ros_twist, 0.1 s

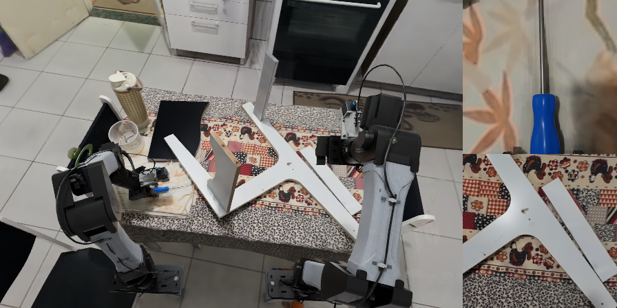R 282 -271 309, 48 1 -88, 2 -100 0, 92. L 280 256 17, 11 -49 -86, -97 -23 0, 40. Camera -86 -3 891, 52 0 -86, 4 -100 2

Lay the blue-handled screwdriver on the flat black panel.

right_twist: {linear: {x: 0.000, y: 0.000, z: 0.000}, angular: {x: 0.00, y: 0.00, z: 0.00}}
right_gripper: {position: 0.092}
left_twist: {linear: {x: -0.002, y: 0.004, z: 0.002}, angular: {x: 0.00, y: 0.00, z: 0.00}}
left_gripper: {position: 0.040}
